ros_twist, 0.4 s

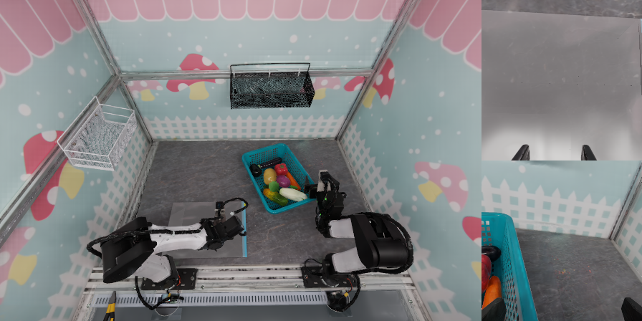R 365 -319 137, 99 -9 -10, -7 -98 16, 93. L 195 108 24, 57 -4 -82, 0 -100 5, 39. Camera -132 34 876, 63 -1 -77, -1 -100 0

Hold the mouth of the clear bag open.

right_twist: {linear: {x: 0.000, y: 0.000, z: 0.000}, angular: {x: 0.00, y: 0.00, z: 0.00}}
right_gripper: {position: 0.093}
left_twist: {linear: {x: 0.001, y: -0.002, z: 0.002}, angular: {x: 0.00, y: 0.00, z: 0.01}}
left_gripper: {position: 0.038}
